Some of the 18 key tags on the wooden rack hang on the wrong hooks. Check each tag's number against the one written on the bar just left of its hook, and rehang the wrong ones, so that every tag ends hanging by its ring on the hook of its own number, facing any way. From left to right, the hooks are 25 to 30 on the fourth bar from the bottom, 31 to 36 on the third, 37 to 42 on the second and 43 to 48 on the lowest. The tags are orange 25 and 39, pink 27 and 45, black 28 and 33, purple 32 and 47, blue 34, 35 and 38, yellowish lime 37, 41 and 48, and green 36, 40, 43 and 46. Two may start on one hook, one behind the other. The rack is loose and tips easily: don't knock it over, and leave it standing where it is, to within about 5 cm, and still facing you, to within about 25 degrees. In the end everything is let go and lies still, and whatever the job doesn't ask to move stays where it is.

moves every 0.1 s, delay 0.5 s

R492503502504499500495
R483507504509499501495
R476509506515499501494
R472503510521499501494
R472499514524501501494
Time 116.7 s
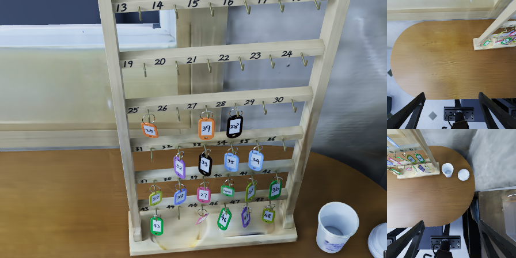C551 R570661322500588547600500500093 L430659321499588548600501501093

R473497518526502501494
R473498520526502501494
R475497521526503502494
R475495521527503502494
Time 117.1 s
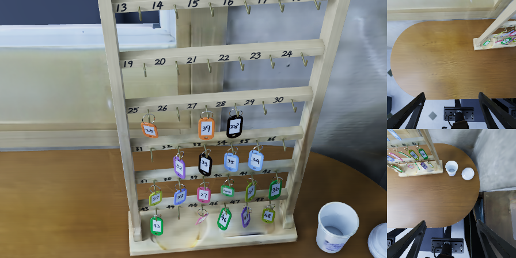C551 R564667320497587549600502503087 L430659321499588548600501501093

R475493521528504503494
R474491520528504503494
R475489520528504504494
R475488521529505505494
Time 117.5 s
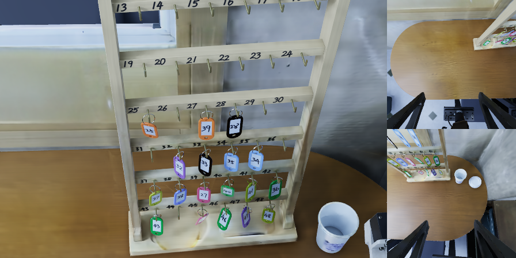C551 R553673321495577564600501507078 L430659321499588548600501501093

R476488520529505505494
R473487520530505506494
R472485520531504507494
R471483520532504508494
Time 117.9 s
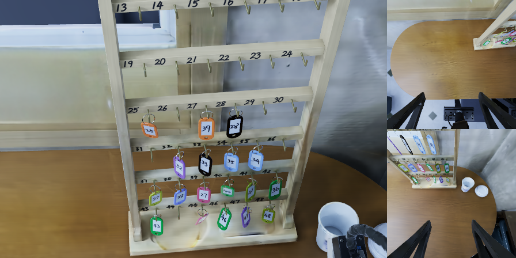C551 R543678323493564577599499511070 L430659321499588548600501501093

R474482519530504508494
R481477516526504508494
R485472515525504508494
R487472513523504508494
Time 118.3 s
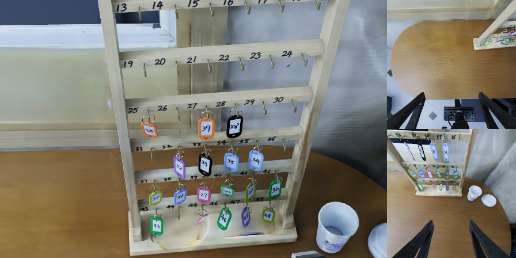C551 R533684326491548587599496513061 L430659321499588548600501501093

R487477510520503507494
R489480507517502506494
R493478506514502506494
R494480505512502505494
